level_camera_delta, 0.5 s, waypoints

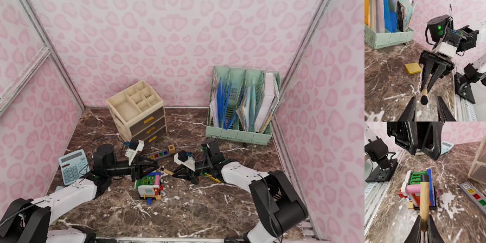R -35 773 355, -93 37 -6, 0 15 99, 11. L -116 710 364, 97 18 19, 25 -46 -85, 30. Camera 912, -1 77 63, 100 1 0

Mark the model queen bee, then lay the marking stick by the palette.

R502500498497500499489 L505521495527537525501
